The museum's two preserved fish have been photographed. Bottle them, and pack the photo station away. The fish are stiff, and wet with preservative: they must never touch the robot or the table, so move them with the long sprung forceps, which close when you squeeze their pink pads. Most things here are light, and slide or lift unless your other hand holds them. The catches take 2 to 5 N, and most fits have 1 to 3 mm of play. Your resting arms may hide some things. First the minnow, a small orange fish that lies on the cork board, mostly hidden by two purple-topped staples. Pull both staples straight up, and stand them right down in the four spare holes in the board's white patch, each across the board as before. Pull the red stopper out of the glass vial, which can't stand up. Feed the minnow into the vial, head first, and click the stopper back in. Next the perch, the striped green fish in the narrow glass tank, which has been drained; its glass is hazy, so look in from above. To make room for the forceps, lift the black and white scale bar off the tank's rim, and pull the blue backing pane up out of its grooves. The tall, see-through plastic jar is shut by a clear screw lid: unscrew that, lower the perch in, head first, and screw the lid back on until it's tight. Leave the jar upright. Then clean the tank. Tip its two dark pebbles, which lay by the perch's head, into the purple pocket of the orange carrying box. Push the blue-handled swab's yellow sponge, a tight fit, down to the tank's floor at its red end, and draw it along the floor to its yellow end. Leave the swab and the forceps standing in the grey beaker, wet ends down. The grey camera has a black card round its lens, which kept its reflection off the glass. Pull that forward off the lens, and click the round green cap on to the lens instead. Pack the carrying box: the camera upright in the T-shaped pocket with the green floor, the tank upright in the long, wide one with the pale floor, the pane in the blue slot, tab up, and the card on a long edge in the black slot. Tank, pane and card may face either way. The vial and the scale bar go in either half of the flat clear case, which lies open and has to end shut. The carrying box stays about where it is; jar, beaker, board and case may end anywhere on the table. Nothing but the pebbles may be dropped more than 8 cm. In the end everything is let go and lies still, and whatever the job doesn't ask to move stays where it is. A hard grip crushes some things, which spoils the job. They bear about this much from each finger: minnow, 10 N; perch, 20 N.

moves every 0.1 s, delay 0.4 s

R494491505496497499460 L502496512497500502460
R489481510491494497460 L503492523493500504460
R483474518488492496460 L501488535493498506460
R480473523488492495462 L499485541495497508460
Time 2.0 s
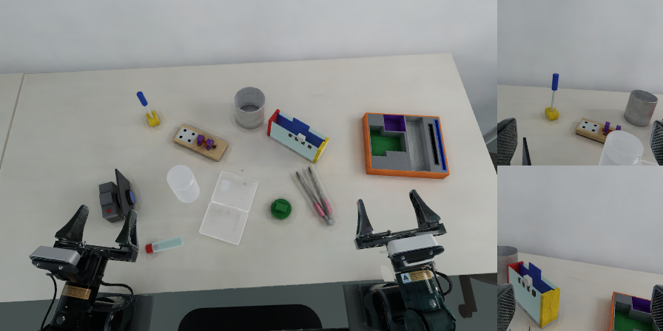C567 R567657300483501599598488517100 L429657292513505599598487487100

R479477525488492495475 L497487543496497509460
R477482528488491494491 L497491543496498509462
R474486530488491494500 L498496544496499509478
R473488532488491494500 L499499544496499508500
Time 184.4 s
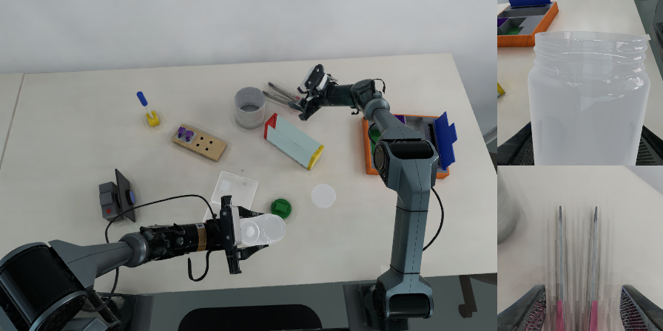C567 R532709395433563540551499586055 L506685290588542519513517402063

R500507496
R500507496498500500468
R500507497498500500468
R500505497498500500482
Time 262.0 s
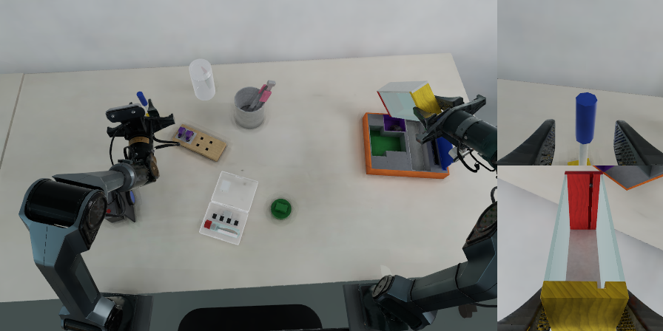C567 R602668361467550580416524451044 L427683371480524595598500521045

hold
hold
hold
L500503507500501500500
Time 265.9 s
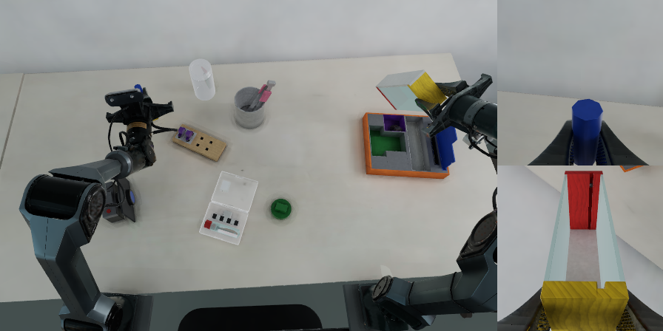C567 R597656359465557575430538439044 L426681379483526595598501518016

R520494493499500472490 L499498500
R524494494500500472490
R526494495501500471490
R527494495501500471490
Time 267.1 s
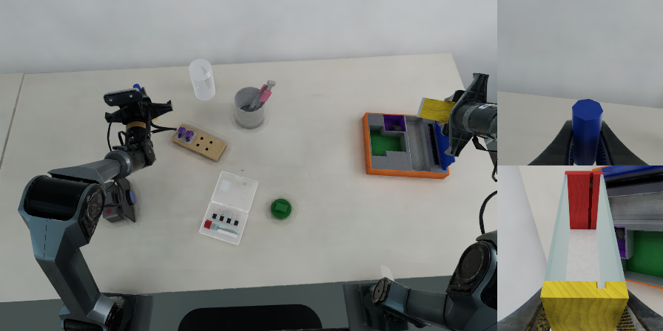C567 R608658349510578562484562423044 L425681379482525595598501519016

R514482511506489471490
R509481514506487472490
R505481516507485473490
R500482518507483474490
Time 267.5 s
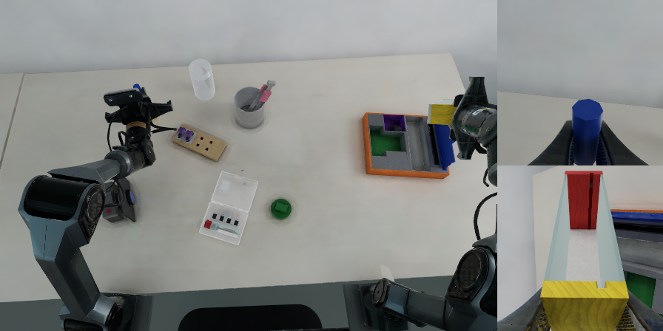C567 R614658348526574562506563422044 L425681379482525595598501519016

R496482520507481474490
R490484521506479475490
R485485522506477476490
R480489522505476477490
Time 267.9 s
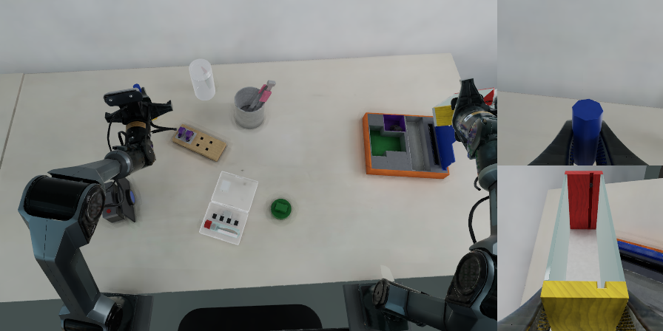C567 R617658350536567565529558424044 L425681379482525595598501519016

R476492522505475479490
R475493522505476480490
R476494521505478482490
R479494518506481485490
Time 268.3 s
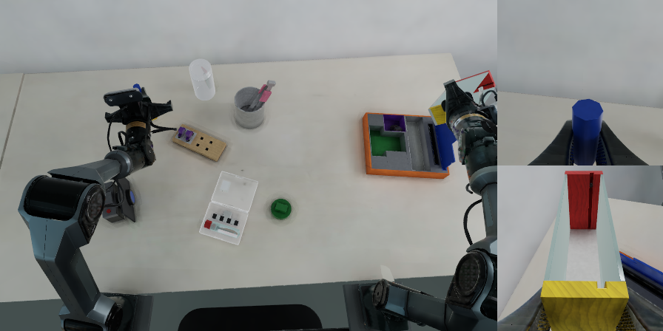C567 R616658353536559572554550432044 L425681379482525595598501519016

R482493516506483488490
R484492514506486490490
R484491513506487491490
R484491513506487492490
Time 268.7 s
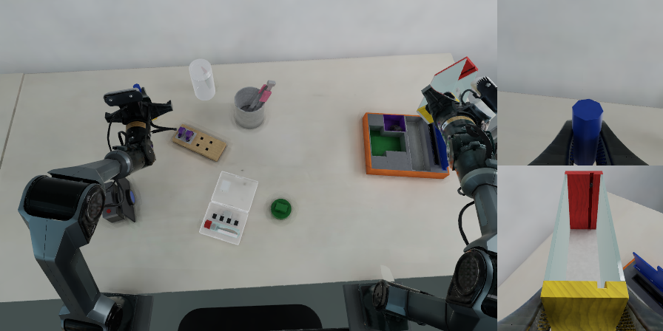C567 R610660357530554579574539445044 L425681379482525595598501519016

R483492513506487493490
R483493512506487493490
R484492511506489495490
R486491509506491497490
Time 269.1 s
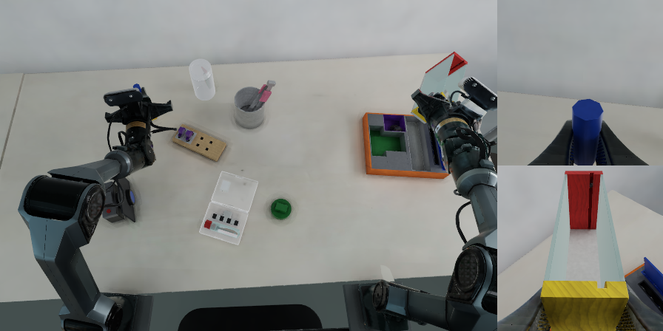C567 R607661359526552582582533453044 L425681379482525595598501519016

R488490509506493498490
R489490508506494498490
R489490508505494498490
R490490508505494498490
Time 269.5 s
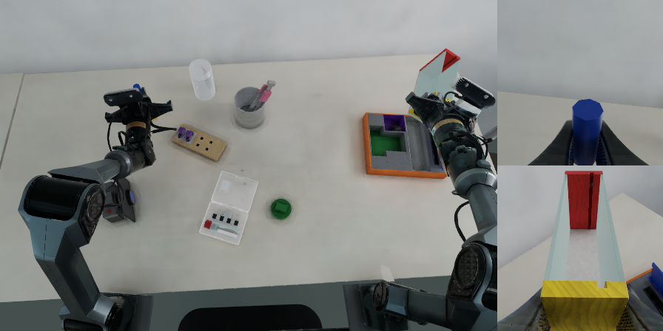C567 R605662360523550583587529459044 L425681379482525595598501519016

R491491507505495499490
R494493505504496499490
R496496503503498500490
R498498501
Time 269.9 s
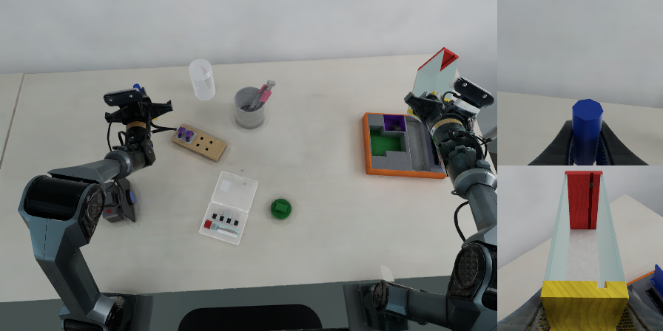C567 R604662360522549584587528461044 L425681379482525595598501519016

hold
hold
R492504503500494495490
R484507506500488489490
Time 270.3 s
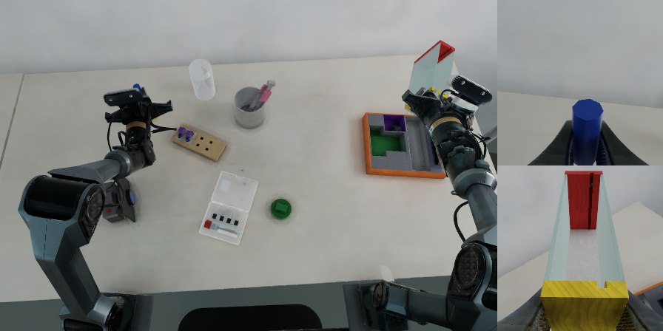C567 R602660362519545587589529465044 L425681379482525595598501519016

R476511508501482486490
R471513509501480486490
R468515507501479488490
R464516506501478488490
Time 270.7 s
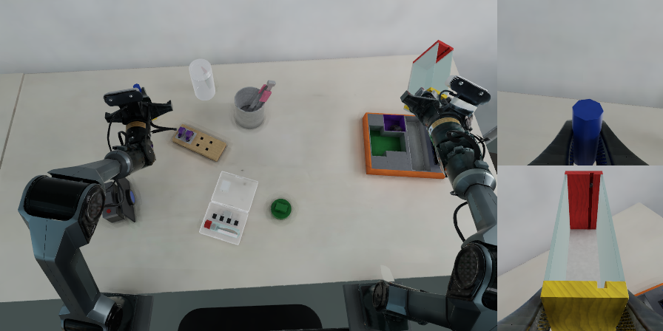C567 R601660362517545588591527468044 L425681379482525595598501519016

R461518504501477489490
R460519502501476490490
R460520499501476492490
R459521497500476493490
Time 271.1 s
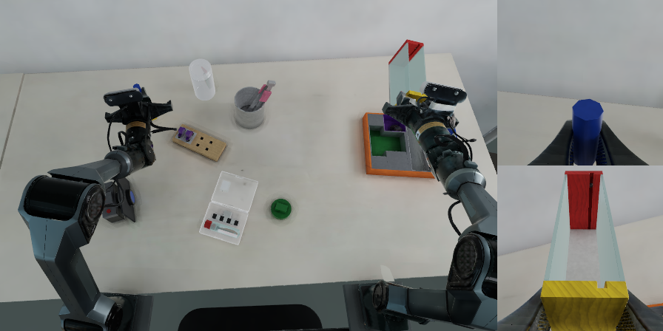C567 R592665364504542591599514489044 L425681379482525595598501519016

R471514497500484496490
R472514495500484497490
R469516493500483497490
R475514494500486498490
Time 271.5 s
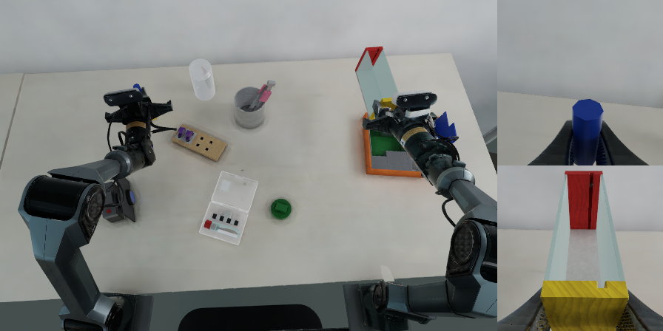C567 R579671365484542589599503516044 L425681379482525595598501519016

R472516491500484498490 L510493498501503500490
R469518489500482498490 L522487497501507500490
R476515491500486499490 L520488497501507499490
R476515490499486499490 L530490494500511500490
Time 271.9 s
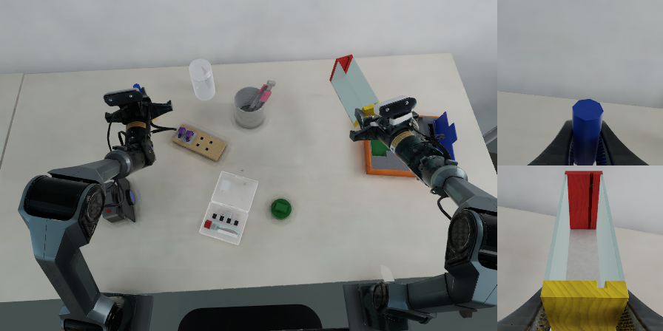C567 R569676363468543585593499536044 L425681379482525595598501519016

R477514489499487500490 L538493492499513500490
R475515487499486501490 L545493490498515500490
R473516486500484501490 L548494488498516500490
R473516484500484501490 L548495487497517500490
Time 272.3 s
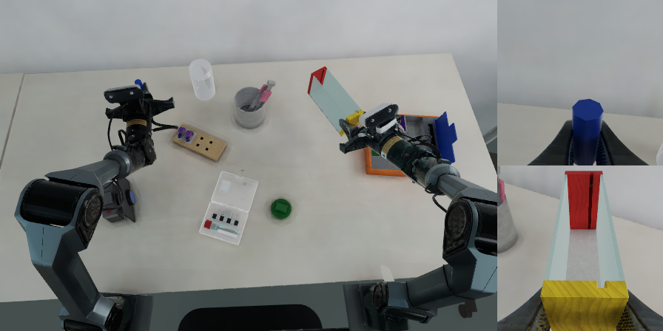C567 R560681360454543578585497552044 L429675380485522596599500515016

R474516483499484501490 L548496486497517500490
R482511488499489501490 L534501489497512500490
R483512488499489502490 L534502488497512500490
R482513487500488503490 L537501487497512501490
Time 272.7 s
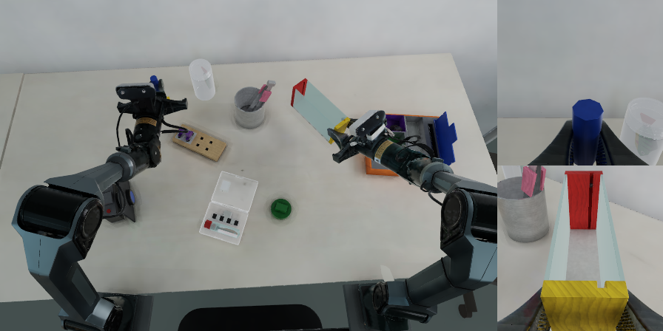C567 R552685356442543569576498565044 L441670378499520598600500501016

R479514485500486503490 L544499485496515501490
R484510489500490502490 L533501488496511501490
R488511492500492502490 L533500488497511501490
R491514494500494502490 L536498487497512500490
